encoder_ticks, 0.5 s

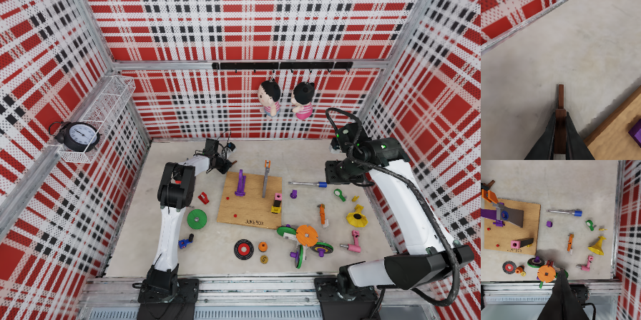R joints 12 81 97 -86 5 12, 280 -257 292, 35 -1 -94, -1 -100 0, 0. L joints -13 139 102 -14 22 25, 563 110 19, 47 -49 -73, -72 -70 1, 14. Camera -126 56 880, 64 0 -77, -1 -100 0
2186,2969,3150,1075,2100,2182,0,1904,3633,3203,1889,2298,2335,14

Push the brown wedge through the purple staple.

2186,2969,3150,1075,2100,2182,1,1944,3639,3360,1642,2463,2549,0
